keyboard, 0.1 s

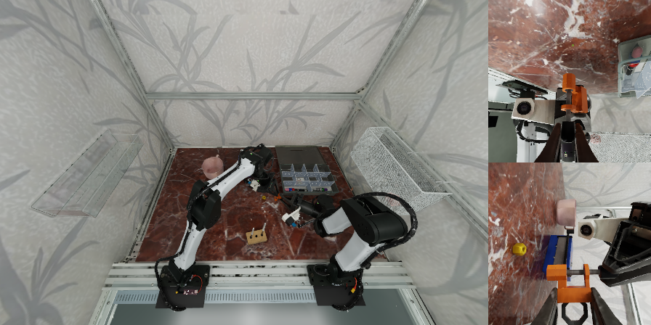R 177 690 348, -86 9 50, -7 -100 5, 29. L 146 654 349, 62 73 -28, 42 -1 91, 12. Camera 798, -1 77 63, 100 1 0

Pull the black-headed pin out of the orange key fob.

R> r1 x29 L> r4 x12
